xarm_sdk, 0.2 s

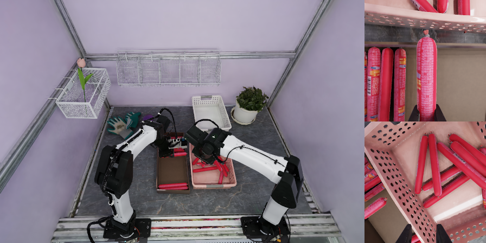R 268 -38 156, 33 0 -94, -52 -83 -18, 28. L 314 111 84, -3 -38 -93, -100 -7 5, 15. Camera -113 67 870, 64 -1 -77, -2 -100 0
right.set_servo_cartesian([268.0, -37.8, 156.2, -168.9, -16.0, -35.3])
right.set_gripper_position(255)
left.set_servo_cartesian([314.3, 111.1, 84.2, 176.6, -22.0, -85.0])
left.set_gripper_position(141)

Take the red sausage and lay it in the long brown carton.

right.set_servo_cartesian([266.0, -36.7, 151.2, -174.3, -15.7, -32.7])
right.set_gripper_position(251)
left.set_servo_cartesian([307.7, 121.0, 87.4, 179.3, -20.3, -86.9])
left.set_gripper_position(93)
